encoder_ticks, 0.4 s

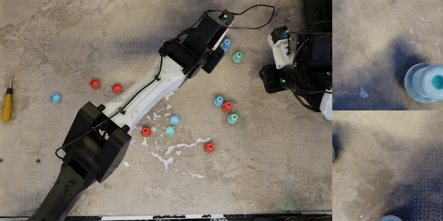R joints 1 102 60 -20 -6 -10, 406 -277 39, 44 10 -89, 21 -98 0, 39. L joints -42 151 129 -29 0 0, 488 -124 14, 46 -40 -79, -67 -75 0, 37. Camera 155 11 752, 21 -1 -98, -2 -100 1
2059,3206,2727,1818,1983,1937,39,1572,3770,3512,1715,2051,2043,37

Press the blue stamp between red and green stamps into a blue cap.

2060,3211,2719,1821,1990,1948,40,1572,3771,3517,1713,2051,2043,37
